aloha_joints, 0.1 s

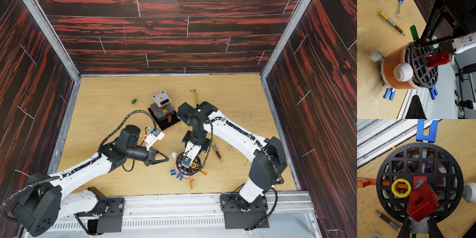R joints 42 96 83 -83 -14 -111, 178 -89 155, -24 11 -97, 47 88 -1, 22. L joints -37 70 32 -2 51 -24, 158 23 153, -9 -91 -41, -56 -29 77, 0. Camera -108 -8 936, 50 -3 -86, -3 -100 1
[-0.650, 1.226, 0.559, -0.042, 0.891, -0.420, 0.00, 0.741, 1.677, 1.455, -1.444, -0.246, -1.929, 0.24]

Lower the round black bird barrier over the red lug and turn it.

[-0.681, 1.268, 0.537, 0.047, 0.852, -0.487, 0.00, 0.741, 1.677, 1.455, -1.444, -0.246, -1.929, 0.23]
